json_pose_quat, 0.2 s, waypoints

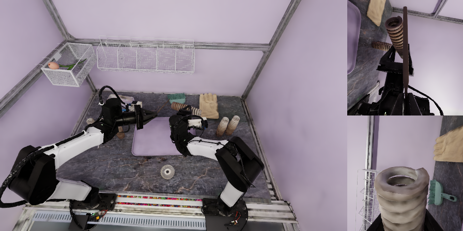R 407 -130 217, 94 -33 -9, -13 -12 -98, 46. L 331 39 263, 36 -92 -17, 22 -9 97, 5. Camera -107 -62 824, 62 1 -79, 4 -100 1
{"right": {"position": [0.407, -0.130, 0.217], "rotation": [0.348, -0.472, 0.567, -0.579], "gripper": 0.046}, "left": {"position": [0.331, 0.039, 0.263], "rotation": [0.642, 0.736, 0.207, 0.063], "gripper": 0.005}}

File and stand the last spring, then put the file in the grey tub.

{"right": {"position": [0.402, -0.168, 0.198], "rotation": [0.185, -0.571, 0.475, -0.643], "gripper": 0.000}, "left": {"position": [0.384, 0.095, 0.290], "rotation": [0.539, 0.761, 0.339, 0.127], "gripper": 0.000}}
